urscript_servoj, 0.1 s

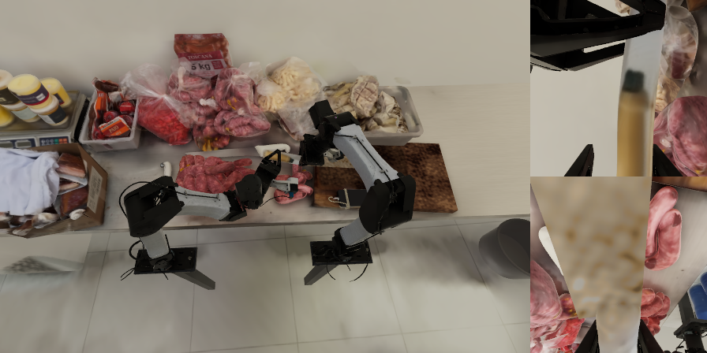R joints 16 85 78 -68 -17 108, 284 -181 181, 15 35 -93, -99 3 -15, 31. L joints -68 102 49 54 -41 106, 279 -88 217, 89 -46 0, 13 24 -96, 47. Camera -190 -36 915, 49 -2 -87, -4 -100 -1
servoj([0.2732, 1.4870, 1.3541, -1.1835, -0.2973, 1.8806]) # right
rq_move(173) # right
servoj([-1.1844, 1.7855, 0.8545, 0.9349, -0.7090, 1.8437]) # left
rq_move(129) # left

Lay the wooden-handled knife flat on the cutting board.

servoj([0.2333, 1.4964, 1.3732, -1.2084, -0.2919, 1.8405]) # right
rq_move(255) # right
servoj([-1.2054, 1.5933, 0.7001, 0.7726, -0.7975, 1.6946]) # left
rq_move(126) # left
